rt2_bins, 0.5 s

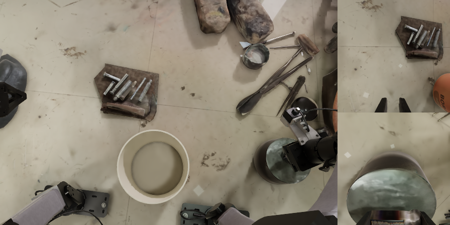R 208 -395 115, 4 2 -100, 47 -88 0, 54. L 240 302 261, 43 -18 -89, 0 -98 20, 15. Camera 111 -59 749, 26 3 -97, 12 -99 0

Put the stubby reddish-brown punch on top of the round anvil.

0 128 128 122 127 128 127 121 128 128 128 128 128 128 215
